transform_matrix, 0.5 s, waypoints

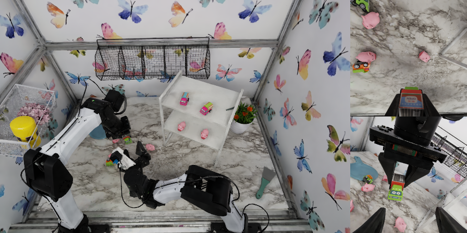R 284 111 193, 97 23 -2, 20 -82 54, 68. L 359 155 184, 18 -19 -96, 31 -92 24, 25. Camera -122 -61 893, 63 -1 -77, -1 -100 0
right matrix: -0.106 0.200 0.974 0.284 0.527 -0.820 0.225 0.111 0.843 0.537 -0.019 0.193; gripper: 0.068
left matrix: 0.934 0.306 0.184 0.359 0.339 -0.922 -0.190 0.155 0.111 0.240 -0.965 0.184; gripper: 0.025

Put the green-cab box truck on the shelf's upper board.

right matrix: -0.126 0.227 0.966 0.282 0.499 -0.827 0.259 0.123 0.857 0.515 -0.009 0.190; gripper: 0.069
left matrix: 0.932 0.289 0.218 0.359 0.336 -0.914 -0.227 0.148 0.134 0.285 -0.949 0.200; gripper: 0.022
